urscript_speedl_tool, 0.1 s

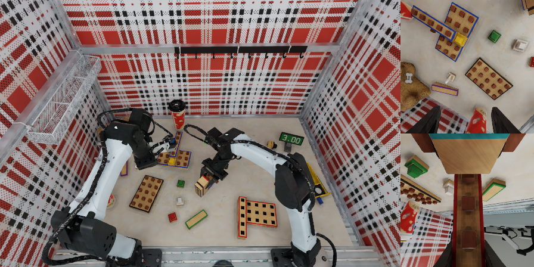R 12 760 370, -52 75 -41, 74 15 -66, 31. L -191 648 421, 6 95 31, 32 27 -91, 59. Camera 899, 0 77 64, 100 1 0

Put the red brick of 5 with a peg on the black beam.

speedl(in_tool([0.043, -0.007, -0.042, 0.07, 0.43, -0.49]), a=5) # right
rq_move(206) # right
speedl(in_tool([0.000, 0.000, 0.000, 0.00, 0.00, 0.00]), a=5) # left
rq_move(91) # left
